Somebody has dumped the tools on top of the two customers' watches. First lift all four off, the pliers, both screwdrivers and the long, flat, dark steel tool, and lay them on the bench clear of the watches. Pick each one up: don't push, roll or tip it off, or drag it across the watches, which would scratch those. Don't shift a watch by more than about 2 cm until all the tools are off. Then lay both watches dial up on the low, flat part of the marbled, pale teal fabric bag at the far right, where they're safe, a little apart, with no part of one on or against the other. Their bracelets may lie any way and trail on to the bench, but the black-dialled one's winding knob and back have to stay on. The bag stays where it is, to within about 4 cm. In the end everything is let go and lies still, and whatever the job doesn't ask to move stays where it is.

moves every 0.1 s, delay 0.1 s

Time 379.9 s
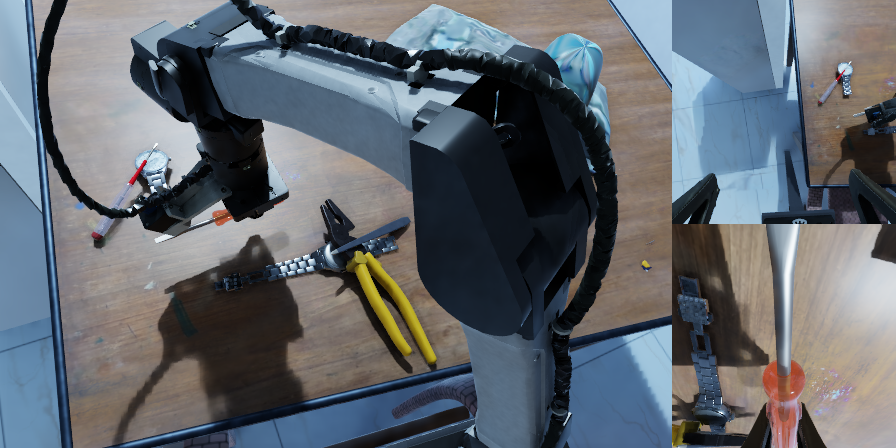C562 R496630322514599506447502585019 L425566284488586549597499525093

R496525500501496500490
R498522498
R499517497
R500517496498498498490
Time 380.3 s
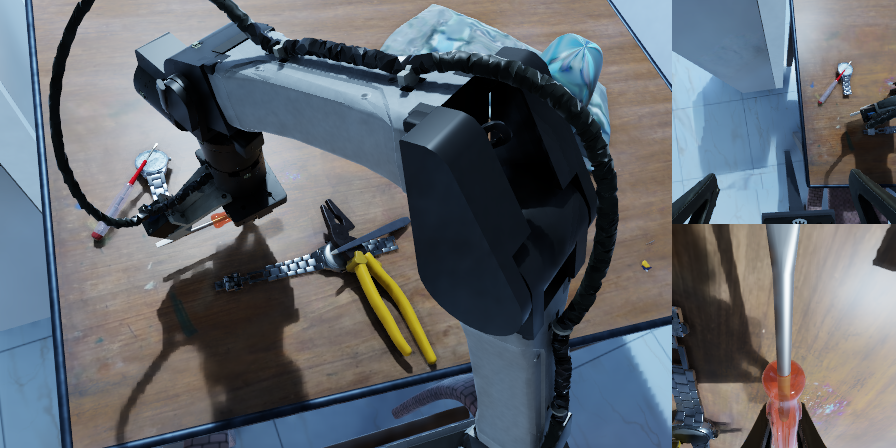C562 R495634323511599509445499583019 L425566284488586549597499525093

R502516494498498497522
R502516493497498497522
R503516493497499497519
R503516493497499497500
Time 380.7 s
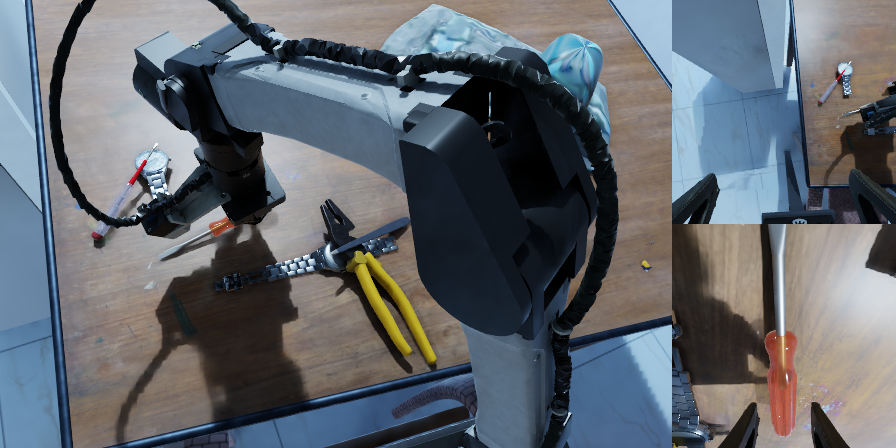C562 R495634324511599510444498583040 L425566284488586549597499525093

R503515494497499497500
R501512495498499497500
R501508497
R501503499
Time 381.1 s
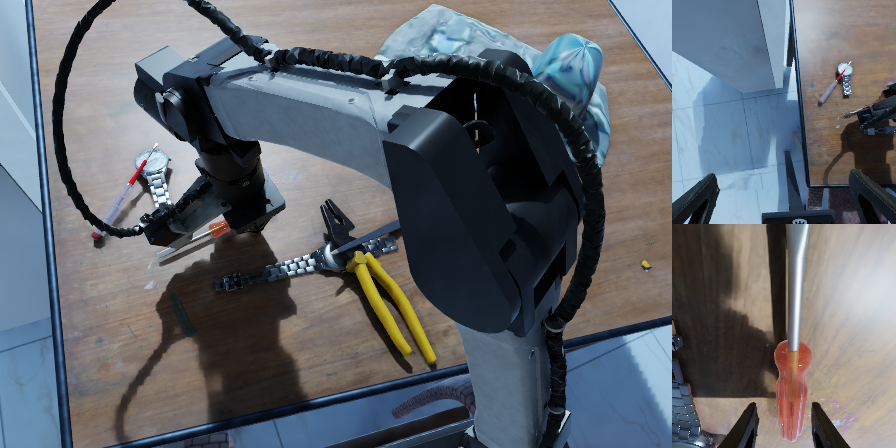C562 R495637322513599508444501583040 L425566284488586549597499525093

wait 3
R500493501
R500487501
R499474501
R498462501500500501500
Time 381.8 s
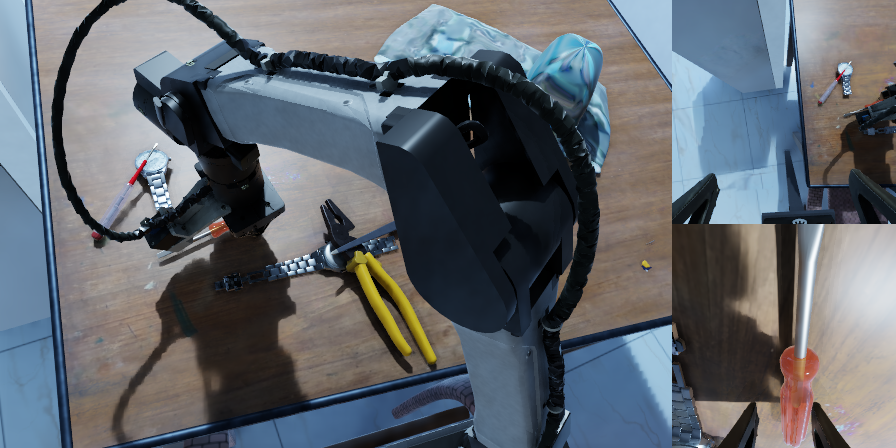C562 R495637322514599507443502582040 L425566284488586549597499525093

R484462501501493505500
R472466499502486508500
R453475497503477512500
R438481496503470516500
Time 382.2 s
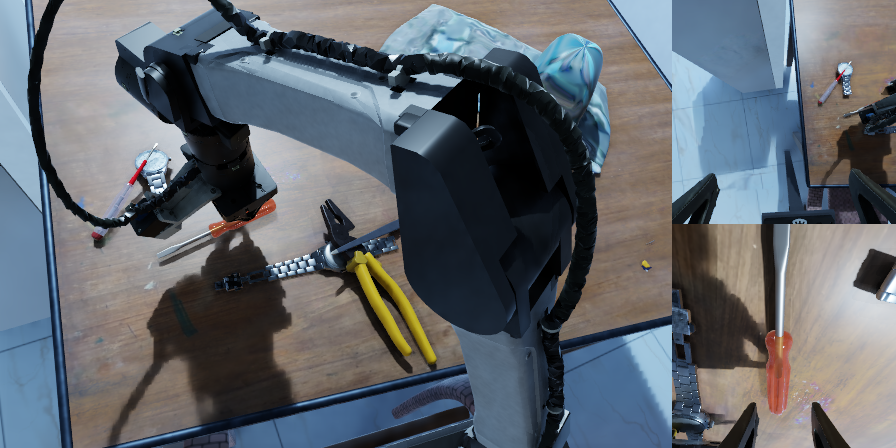C562 R491630323510599510437499578040 L425566284488586549597499525093

R428488497502467518493
R425495500502466519493
R434499501502469517494
R443498500502473515500
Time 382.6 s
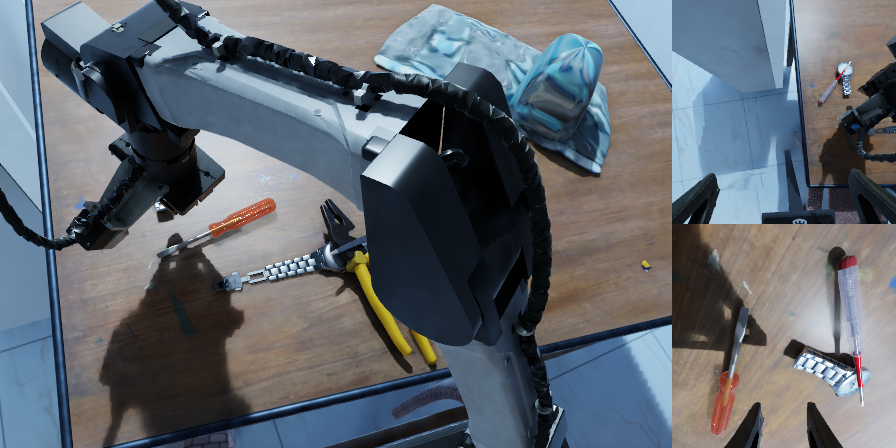C562 R471628323492599514418486555033 L425566284488586549597499525093

R456494500501479513500
R464492501501484511500
R476492500500490508500
R484494499500494506500
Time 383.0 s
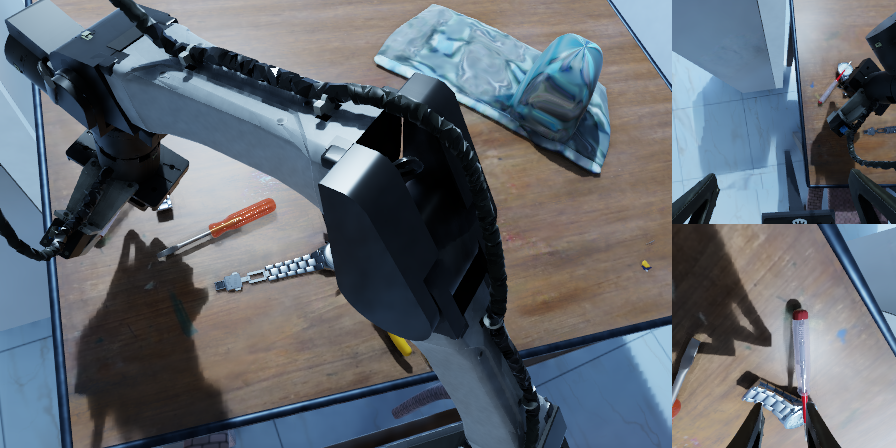C562 R459629324480597512410477537032 L425566284488586549597499525093

R489494498500496505500
R491495498500498504500
R492495498499498504500
R493495498499499503500
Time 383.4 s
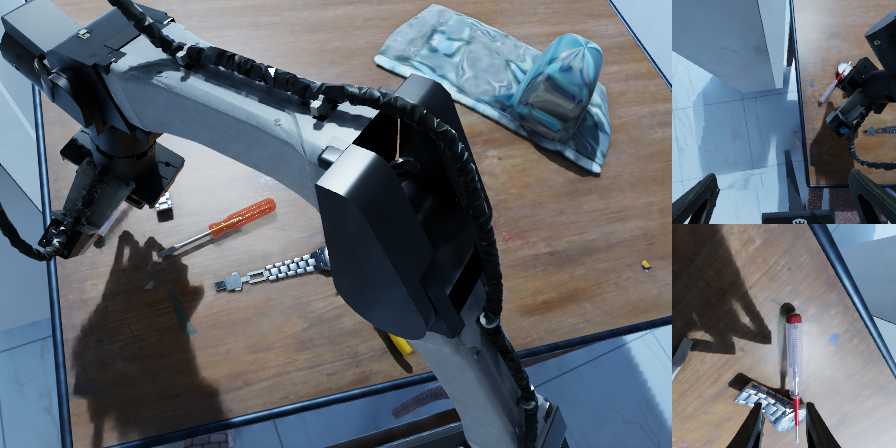C562 R458628324479597511409476534032 L425566284488586549597499525093

R494496498499499503500
R494496499
R495496500
R497496501
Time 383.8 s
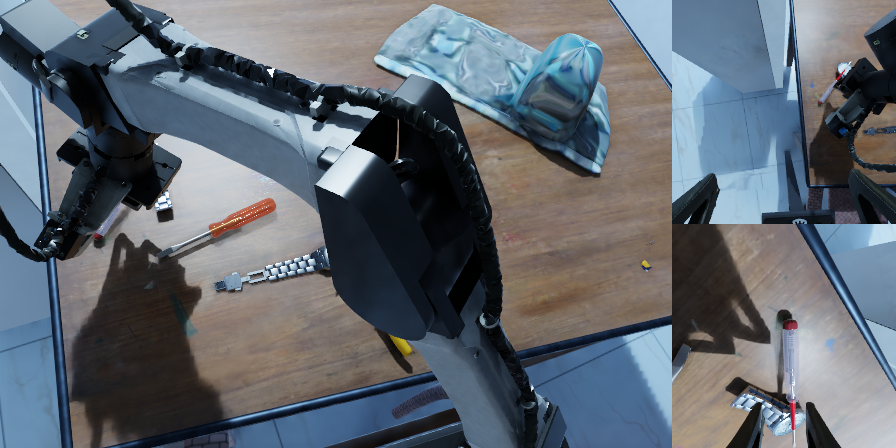C562 R457628323477597510409475534032 L425566284488586549597499525093

R499498502
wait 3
R499506501
R497512502
R496518502
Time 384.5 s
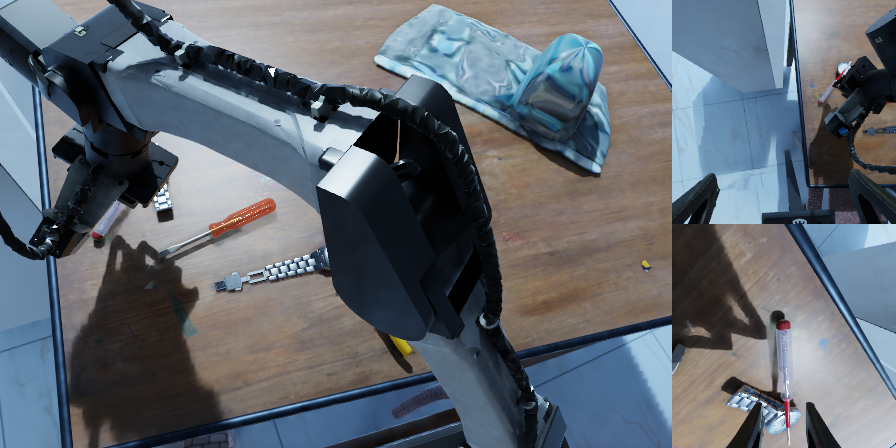C562 R456627323475596510410473534032 L425566284488586549597499525093

R496521501
R497520501
R498518500500501500500
R499517499
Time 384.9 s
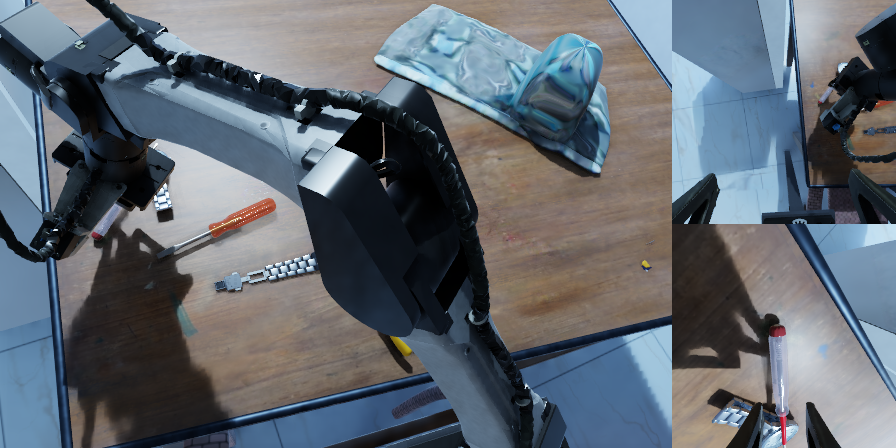C562 R454631324475596511410472533032 L425566284488586549597499525093

R500516498
R500516497
R500517497
R502517497
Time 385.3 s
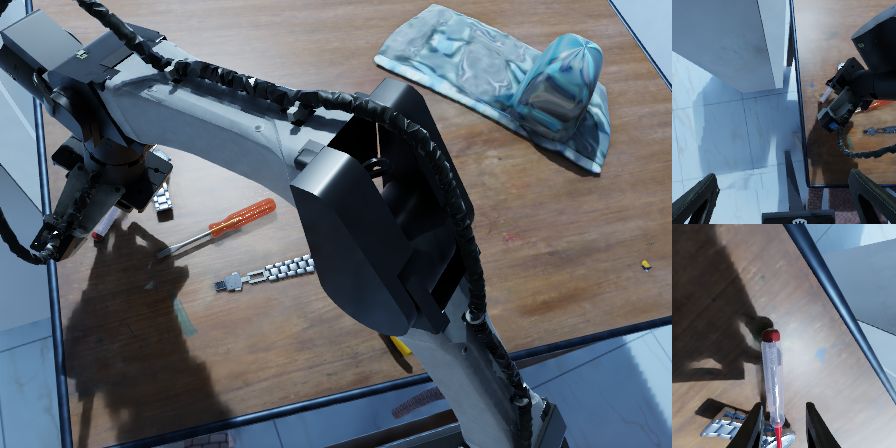C562 R453634325473596512410471533032 L425566284488586549597499525093

R503516496499501497500
R504512496499501497500
R505510496
R505510497499501497500
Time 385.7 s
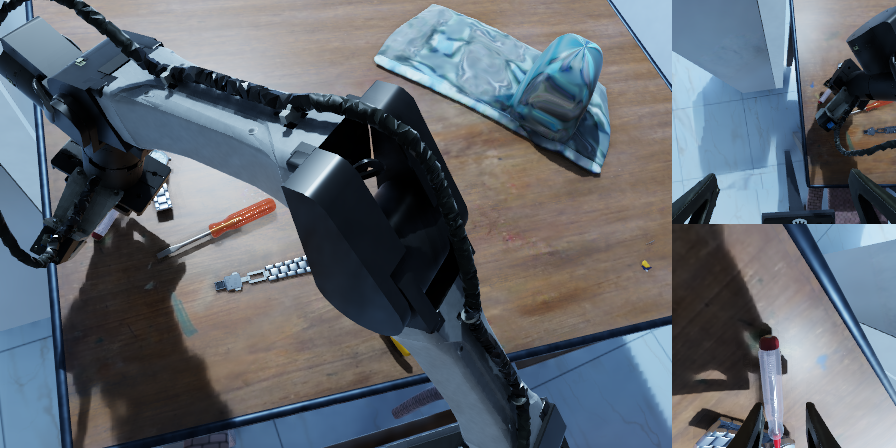C562 R452635325473596512410471533032 L425566284488586549597499525093

R506510497499501497500
R505509498
R504507498
R502503500
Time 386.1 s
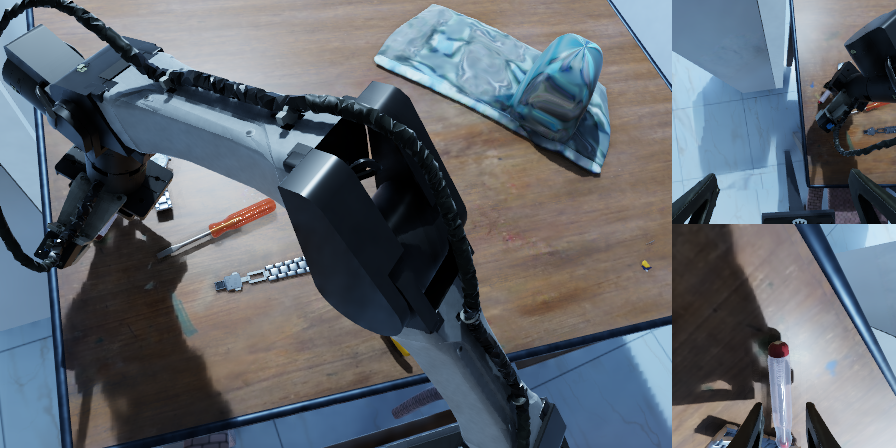C562 R453637324475596511410473533032 L425566284488586549597499525093

hold
hold
hold
R500500501500500500468
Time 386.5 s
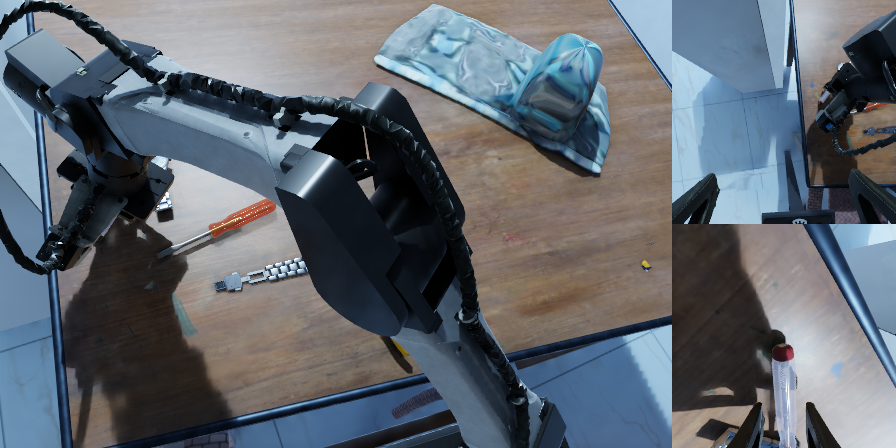C562 R454638324476596511410473534032 L425566284488586549597499525093

R500499500500500501468
R500499500500500501487
R500500500500500500488
R501499499499500500488
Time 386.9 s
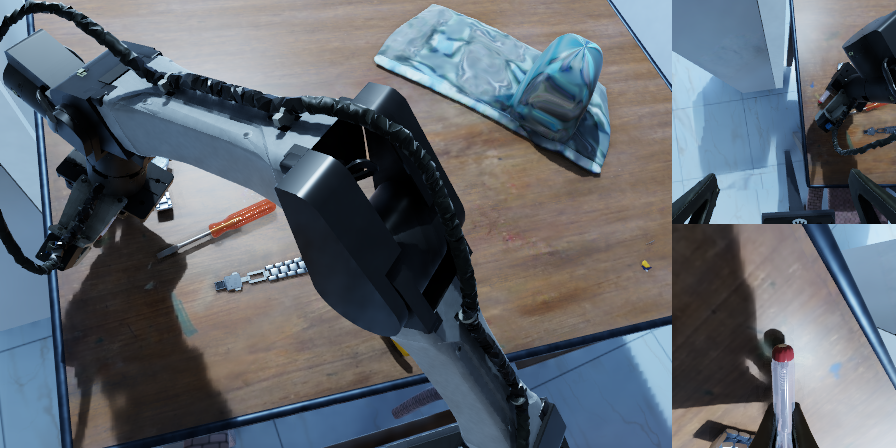C562 R454638324475596511410473533012 L425566284488586549597499525093

R501499499499500500488
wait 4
R500494500
R500490500
R500478500
R500466500
R508460505499503500490
R517460509497505500490
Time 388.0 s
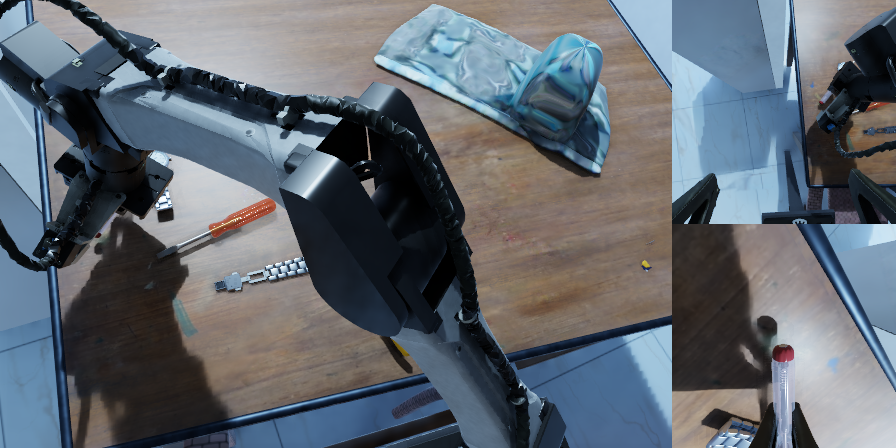C562 R454634324476597511410474534012 L425566284488586549597499525093

R539470515493510497490
R555474522491514496490
R566475528490517496490
R570478527489517495490
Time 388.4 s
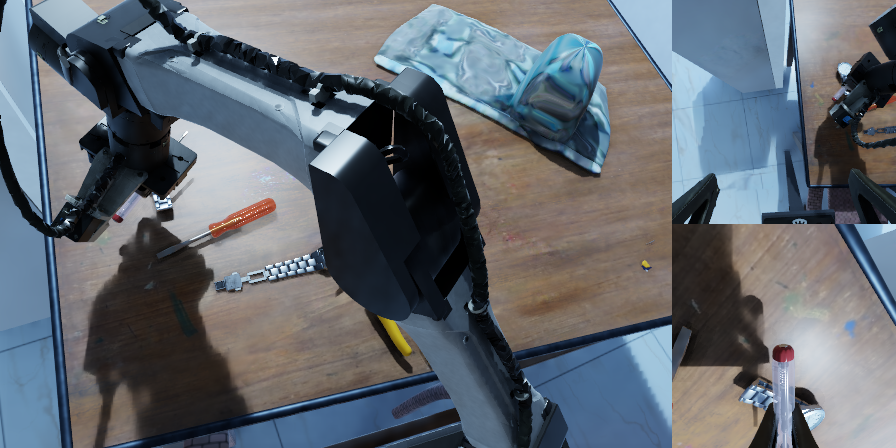C562 R465631328482598505412482544012 L425566284488586549597499525093

R569482522488516495490
R567486518487515494490
R557493512488513495490
R548499509490510496490
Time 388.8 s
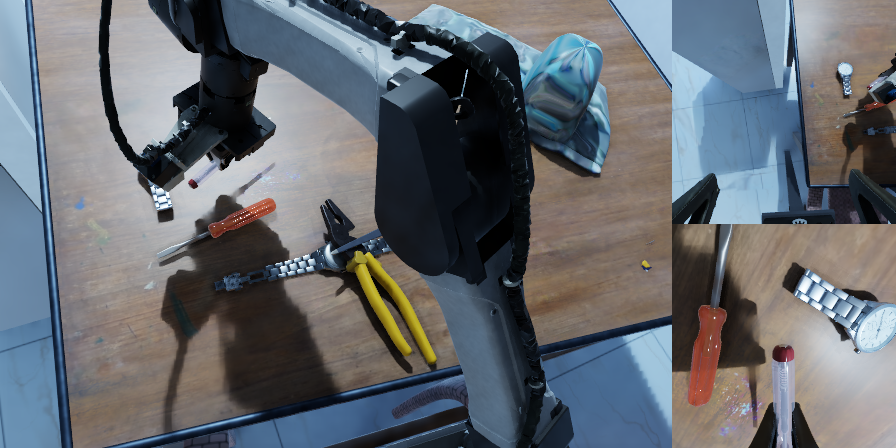C562 R487630338489599496422494562012 L425566284488586549597499525093

R529509503493506498490
R517520498495502499490
R505521495
R499519498
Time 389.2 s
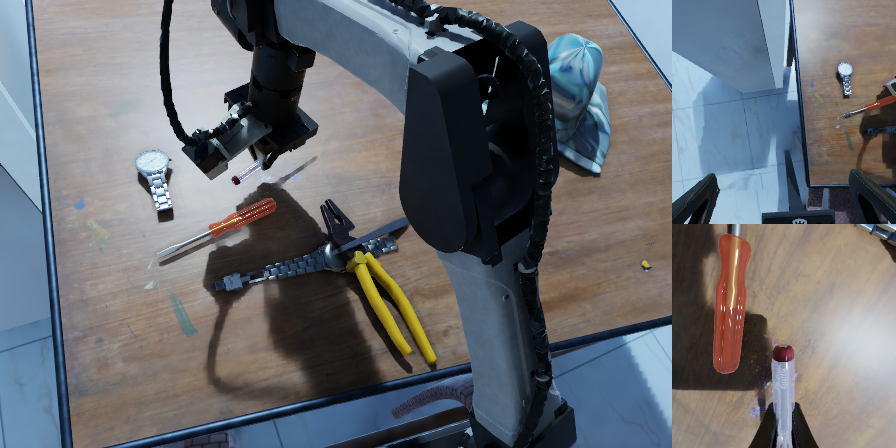C562 R498634340493599489428502569012 L425566284488586549597499525093

R496512503
R497509503
R497505502
R499504500
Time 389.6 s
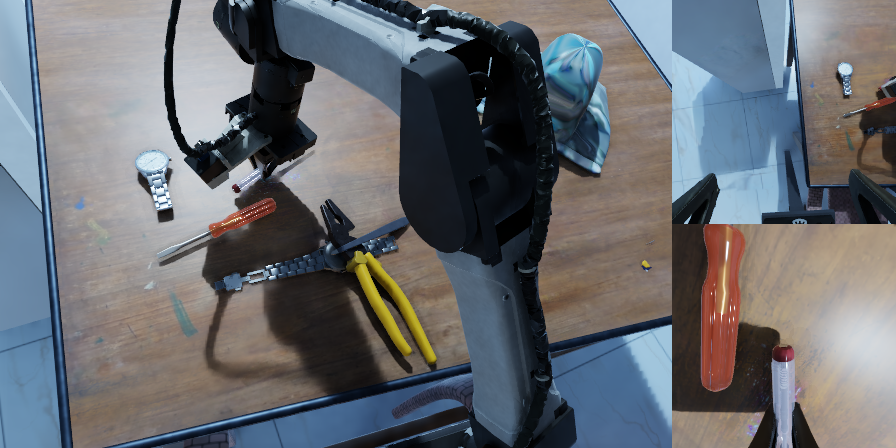C562 R498637340492599490428501569012 L425566284488586549597499525093

R499503499499499501522
R500503499499499500522
R500502499499499500519
R500502499
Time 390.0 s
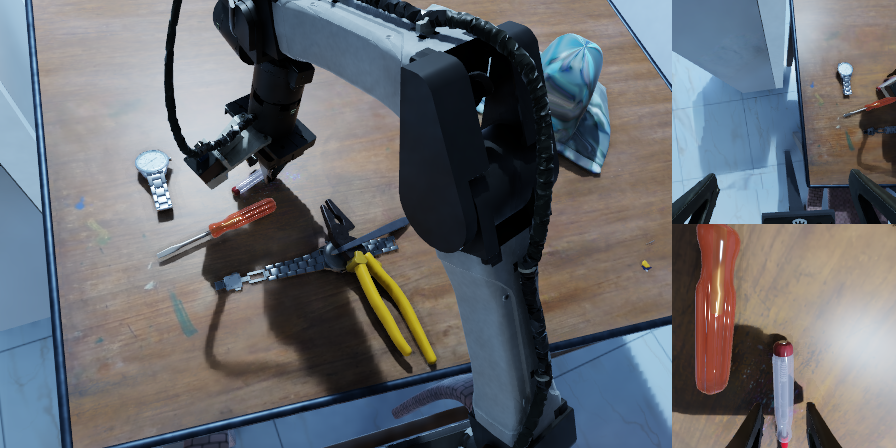C562 R497638340491599490428500569033 L425566284488586549597499525093

R500502499
hold
hold
hold
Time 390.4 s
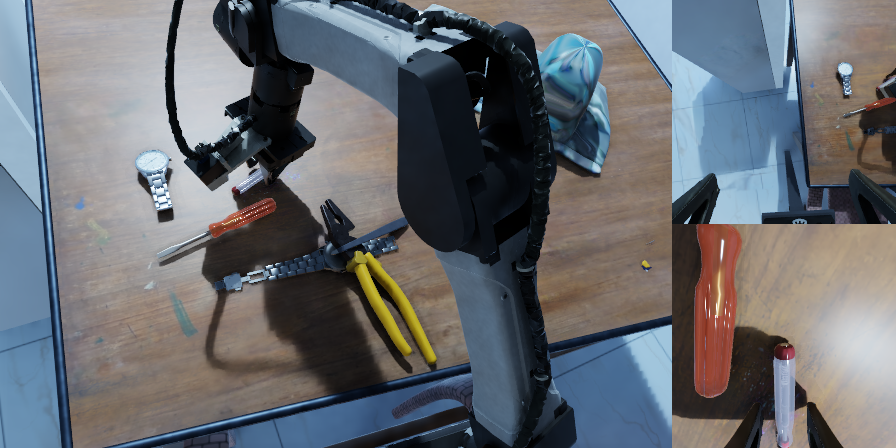C562 R497638340491599490428501569034 L425566284488586549597499525093

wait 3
R500492500
R500485500
R501472500
R502461500
R519464491500502501500
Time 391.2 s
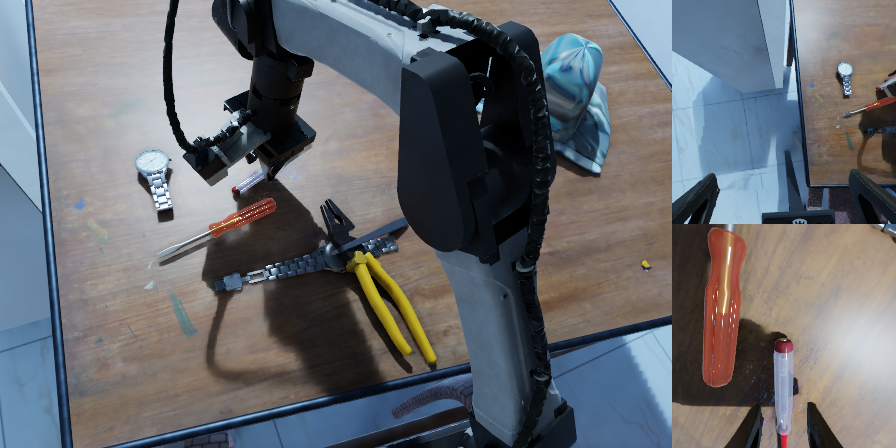C562 R497635340491599489427501569034 L425566284488586549597499525093

R537469483499504502500
R558477472498506502500
R568478476502509505500
R570482479504509506500
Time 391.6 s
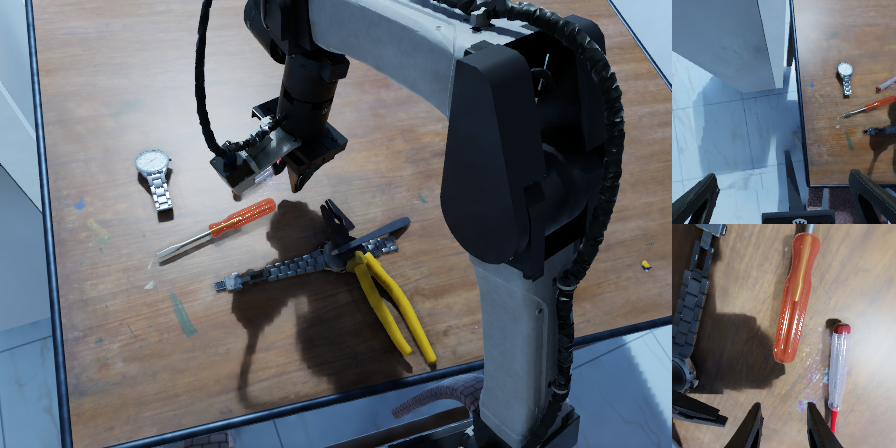C562 R513630331492598482432508573034 L425566284488586549597499525093

R567487479505509507500
R555490484506506507500
R546493486505505506500
R531492493506502505496
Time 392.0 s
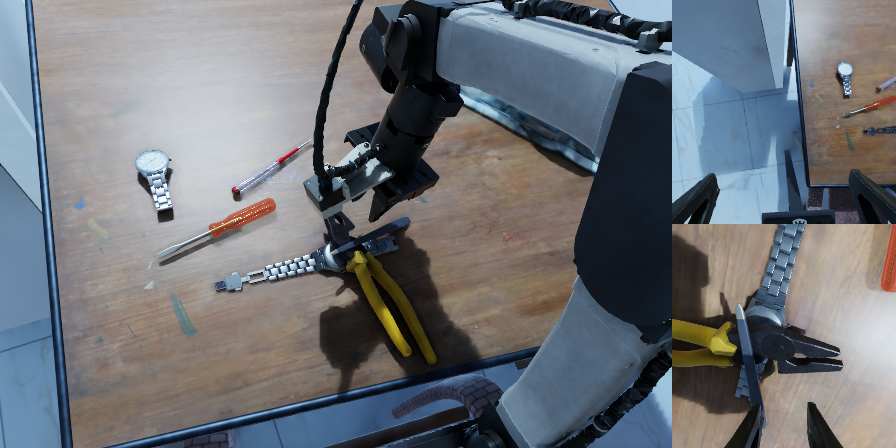C562 R535628322486598483440506580034 L425566284488586549597499525093

R522493495505501504500
R511493499505500503500
R504493500504499502500
R501493502504499501500
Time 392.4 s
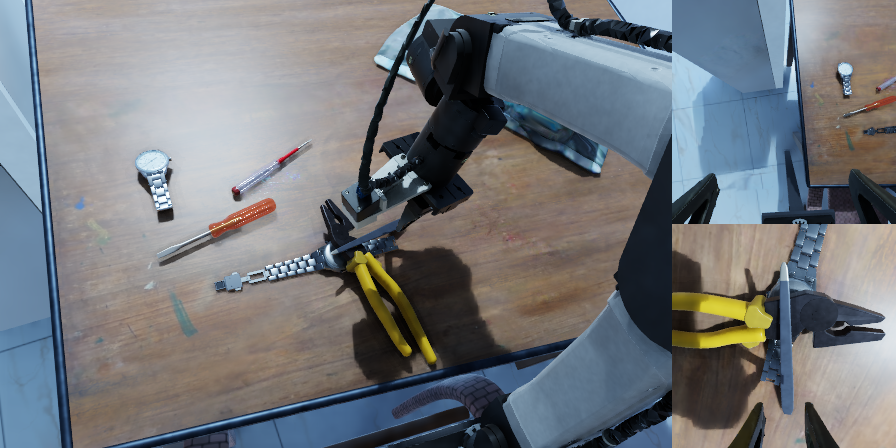C562 R540628321484597484441504581030 L425566284488586549597499525093

R500493502504500501500
R500493502504500501500
R500493501504500501500
R500494501503500501500
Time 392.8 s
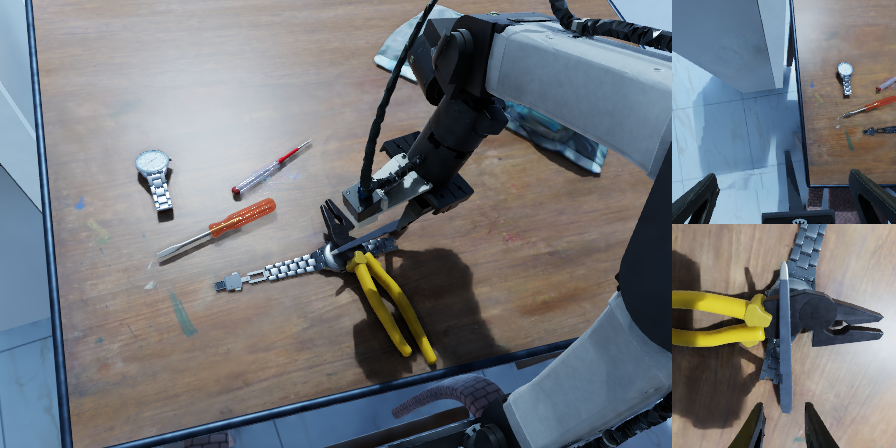C562 R540627321484598486441502580030 L425566284488586549597499525093

R500496500
hold
hold
hold
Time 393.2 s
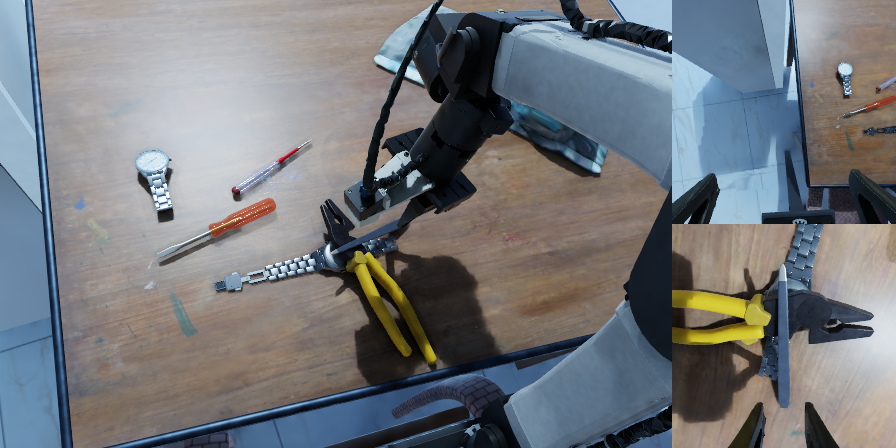C562 R540626321483598487441500580030 L425566284488586549597499525093

R499507499
R497513498
R496518497
R495519498
R495517500
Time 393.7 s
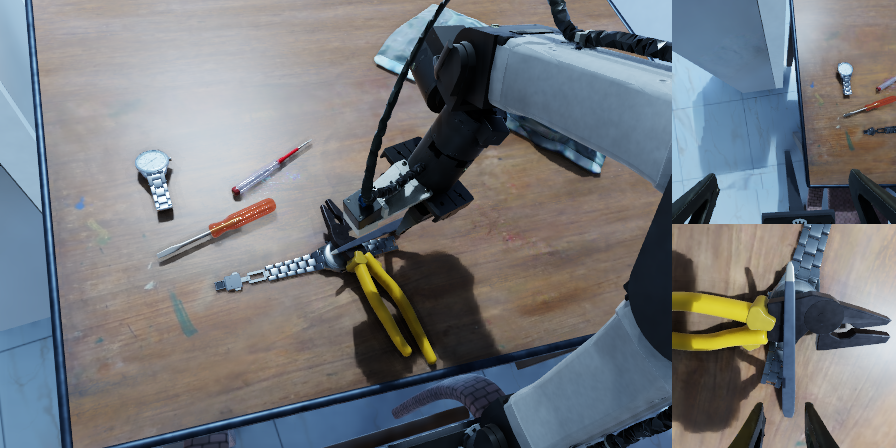C562 R541630320483598487441500580030 L425566284488586549597499525093

R494516500
R493514500
R493514499
R494514499
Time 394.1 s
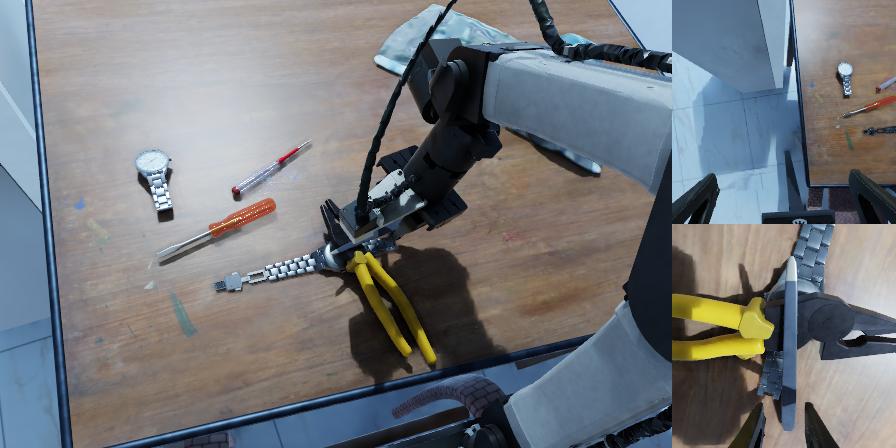C562 R540633320482598489441499580030 L425566284488586549597499525093

R494515498
R495515498
R495512498
R496510498
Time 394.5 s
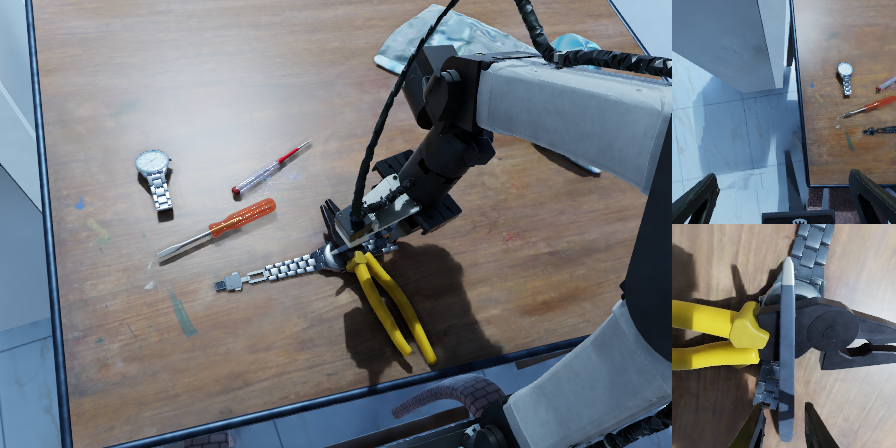C562 R539635320482598489441498580030 L425566284488586549597499525093

R496508498
R497508497
R497508496
R497508496497500499500
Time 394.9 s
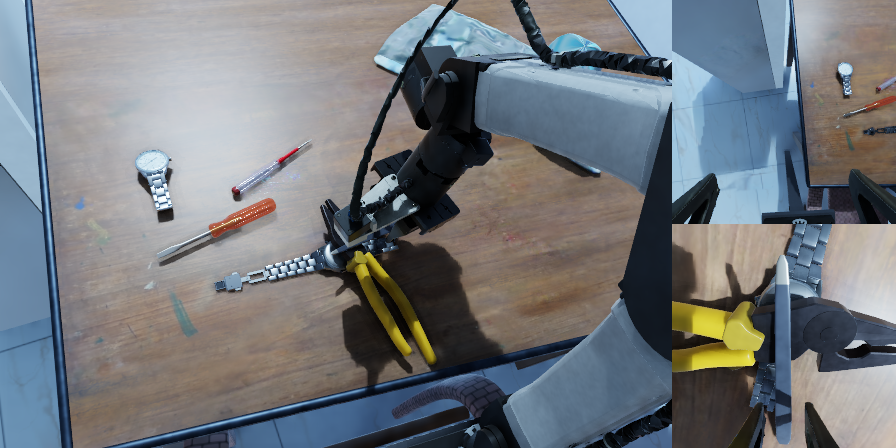C562 R539636320482598490441498581030 L425566284488586549597499525093

R498506497
R499503498
hold
hold
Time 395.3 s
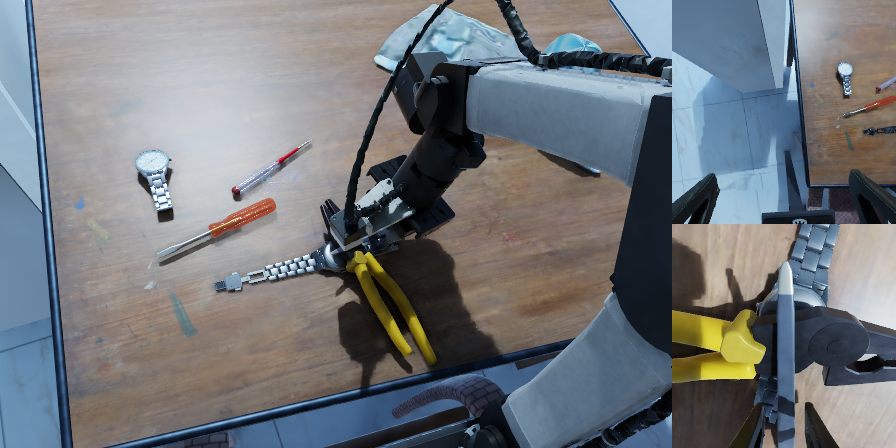C562 R538637319483598488441500581030 L425566284488586549597499525093

hold
R500500500500500500470
R500500500500500500470
R500500500500500500488
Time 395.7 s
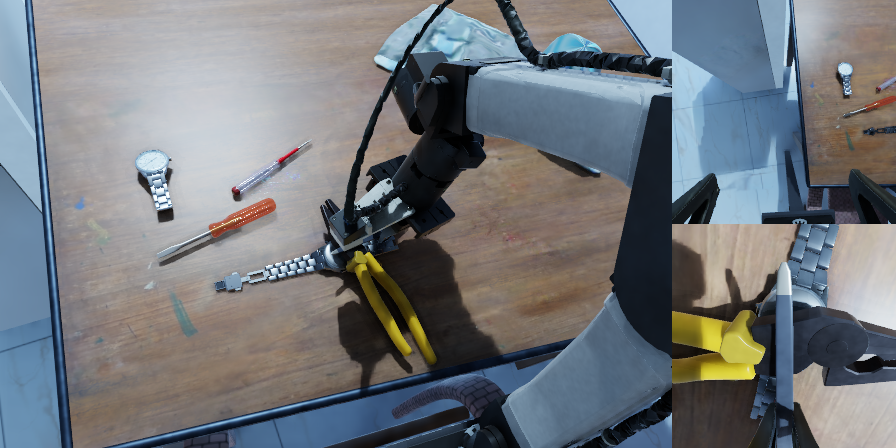C562 R538637319483598488441500581011 L425566284488586549597499525093

R500500500500500500490
R500500500500500500490
R500500500500500500490
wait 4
R500495500
R500490500
R500477500
R500464501
R499460508502507497490
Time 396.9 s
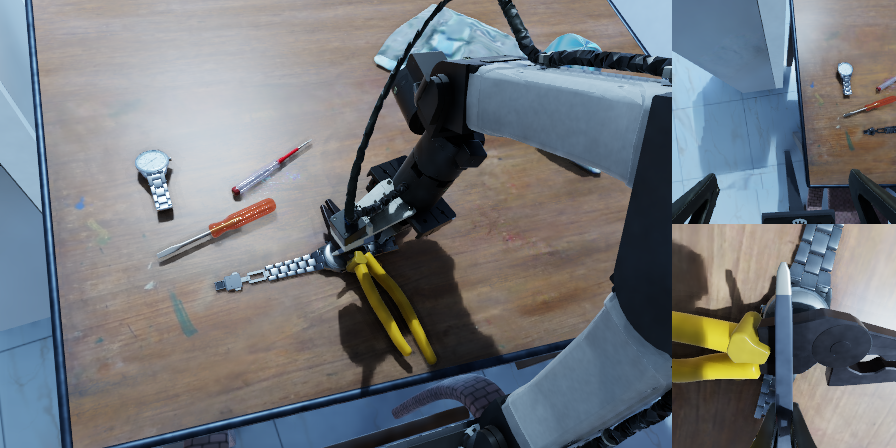C562 R538636318483598486441501581011 L425566284488586549597499525093

R498461512504514494490
R499473517504524489490
R501484522504533484490
R503490528505539481490
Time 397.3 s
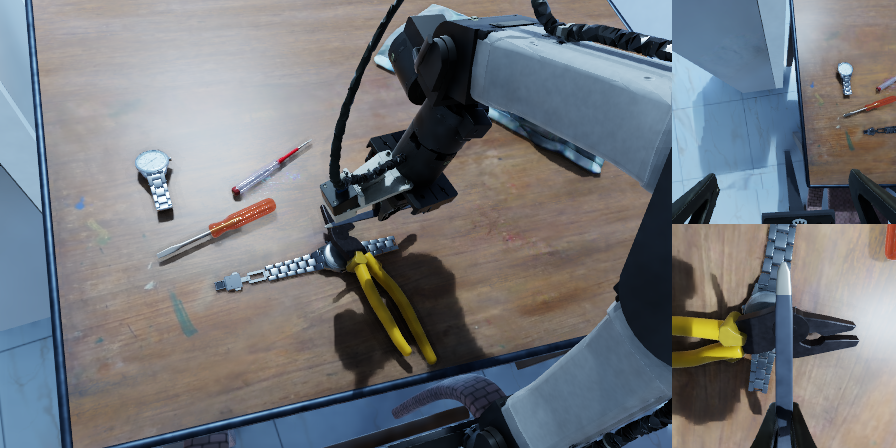C562 R536627323487599492455501589011 L425566284488586549597499525093

R504496531505542479490
R506504528504540480490
R507509525504536482490
R508518518504527487490
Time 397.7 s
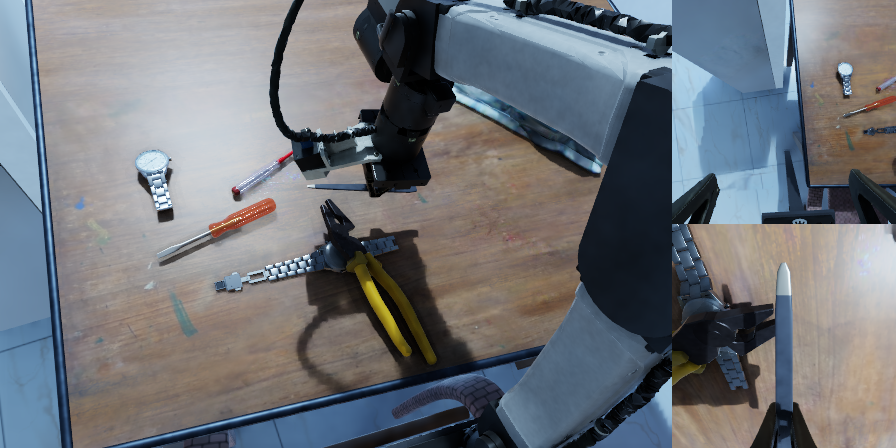C562 R534628330503600496490504599011 L425566284488586549597499525093

R507524513504518490490
R506524510505510494490
R504523509504506496490
R503517508504503497490
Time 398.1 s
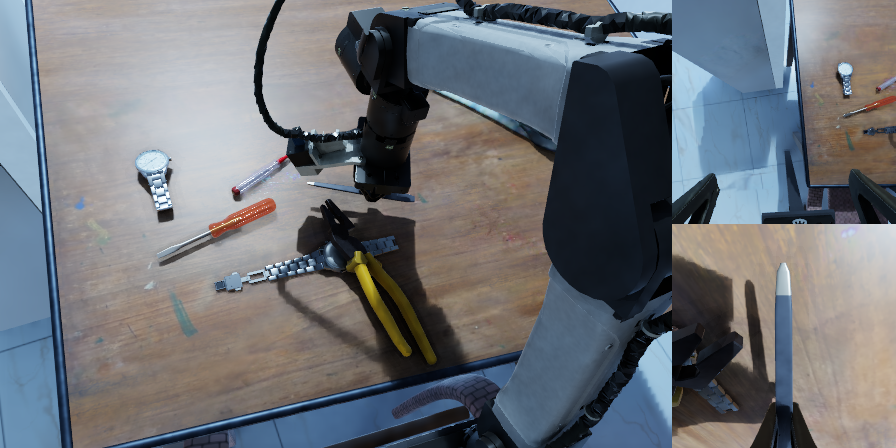C562 R535636331509599495505505600011 L425566284488586549597499525093

R502510510504502498490
R502505508504501498490
R502501507504500498490
R503501506503500498522
